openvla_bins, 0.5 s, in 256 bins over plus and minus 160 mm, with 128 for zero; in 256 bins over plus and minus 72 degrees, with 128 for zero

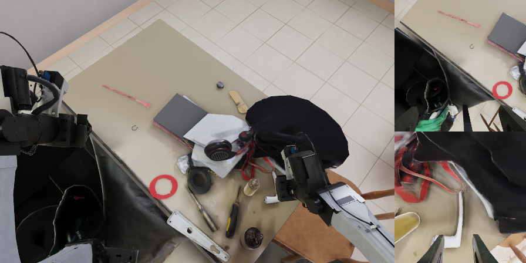R 261 155 785, -7 5 100, 99 -9 7, 34. L -295 -9 596, 3 -5 100, 100 8 -3, 92. Camera 847, 2 -44 -90

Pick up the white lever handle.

126 125 148 129 128 128 94 128 128 128 128 128 128 255
